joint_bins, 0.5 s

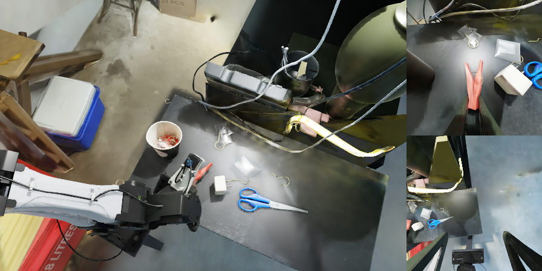R joints -14 76 99 -84 -5 -11, 273 -313 309, 48 -3 -88, -3 -100 1, 92. L joints -62 60 14 -14 -35 -46, 183 121 29, 69 -10 -71, -12 -99 2, 17. Camera 25 -6 814, 34 19 -92, 48 -88 -1

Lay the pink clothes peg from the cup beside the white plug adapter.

128 128 128 128 128 128 255 129 131 125 135 128 129 0
